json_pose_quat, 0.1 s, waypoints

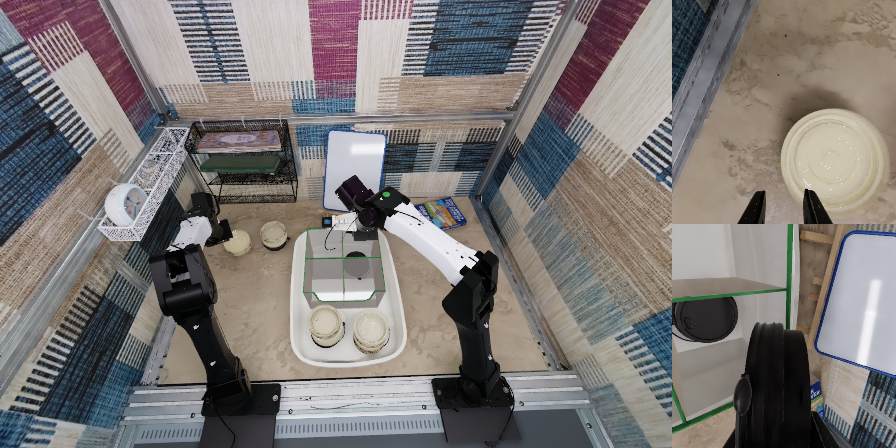R 405 -37 233, 54 1 -84, 84 -1 54, 27. L 480 449 101, 44 18 -88, 37 -93 0, 25. Camera -138 43 891, 64 0 -77, -3 -100 -2
{"right": {"position": [0.405, -0.037, 0.233], "rotation": [0.193, 0.682, 0.676, 0.203], "gripper": 0.027}, "left": {"position": [0.480, 0.449, 0.101], "rotation": [0.046, -0.951, -0.185, -0.243], "gripper": 0.025}}

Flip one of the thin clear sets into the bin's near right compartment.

{"right": {"position": [0.415, -0.037, 0.193], "rotation": [0.189, 0.686, 0.674, 0.200], "gripper": 0.014}, "left": {"position": [0.486, 0.454, 0.081], "rotation": [0.043, -0.950, -0.188, -0.247]}}
